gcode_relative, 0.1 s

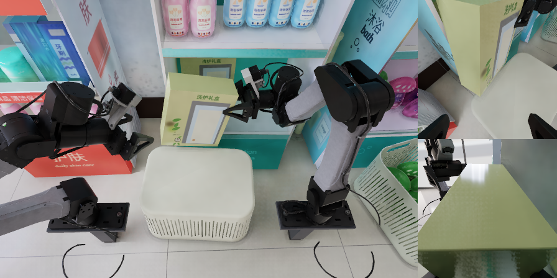R 280 -65 188, -12 99 2, 99 12 -5, 69. L 145 160 233, 53 -61 -59, -76 -65 -1, 92. Camera -245 -2 724, 59 -2 -81, -2 -100 2

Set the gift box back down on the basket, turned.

T1 G91 G1 X-11.9 Y-3.1 Z2.3 A0.1 B0.1 C-0.6 S29.3
